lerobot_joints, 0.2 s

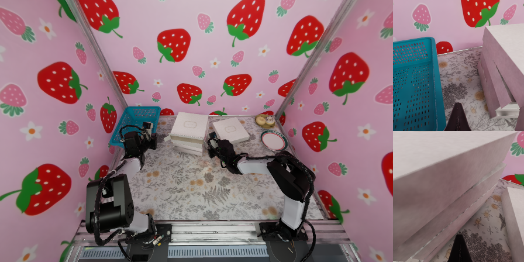R joints 40 114 58 34 10 0, 431 10 95, 81 45 -38, 50 -86 6, 0. L joints 11 89 46 19 25 13, 447 327 163, 90 -24 -37, -27 -96 -3, 0. Camera -51 89 798, 64 -1 -77, -1 -100 0
{"right_j1.pos": 39.5, "right_j2.pos": 113.8, "right_j3.pos": 57.7, "right_j4.pos": 33.7, "right_j5.pos": 9.5, "right_j6.pos": 0.0, "right_grip.pos": 0, "left_j1.pos": 11.3, "left_j2.pos": 89.3, "left_j3.pos": 46.4, "left_j4.pos": 18.8, "left_j5.pos": 24.7, "left_j6.pos": 12.8, "left_grip.pos": 0}

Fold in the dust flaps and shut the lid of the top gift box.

{"right_j1.pos": 39.3, "right_j2.pos": 112.6, "right_j3.pos": 57.9, "right_j4.pos": 38.1, "right_j5.pos": 10.7, "right_j6.pos": 0.5, "right_grip.pos": 0, "left_j1.pos": 10.6, "left_j2.pos": 89.2, "left_j3.pos": 45.5, "left_j4.pos": 18.7, "left_j5.pos": 27.2, "left_j6.pos": 12.9, "left_grip.pos": 0}
